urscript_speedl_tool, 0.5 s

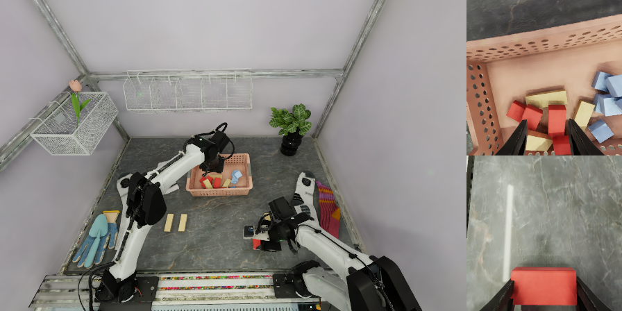R 95 766 197, -52 85 -1, -2 0 100, 58. L -92 695 494, 0 94 33, 99 5 -13, 43. Camera 790, 0 77 64, 100 0 0

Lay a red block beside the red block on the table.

speedl(in_tool([-0.007, 0.001, 0.012, 0.00, 0.00, 0.00]), a=5) # right
rq_move(210) # right
speedl(in_tool([-0.020, 0.013, -0.007, -0.02, -0.18, -0.01]), a=5) # left
rq_move(139) # left
